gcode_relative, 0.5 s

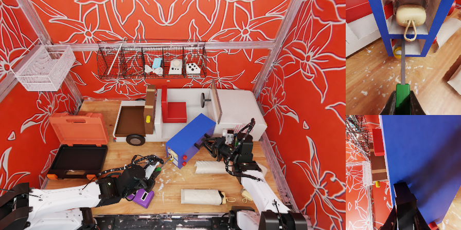R 303 -190 179, 62 73 -29, -20 -20 -96, 21. L 195 26 111, 60 -57 -57, -69 -72 -1, 18. Camera -127 -54 874, 65 1 -76, 0 -100 -1

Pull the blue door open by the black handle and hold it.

T1 G91 G1 X0.0 Y0.0 Z0.0 A0.0 B0.0 C0.0 S0.0
T2 G91 G1 X23.0 Y-43.1 Z-5.8 A0.4 B0.3 C-0.8 S0.0
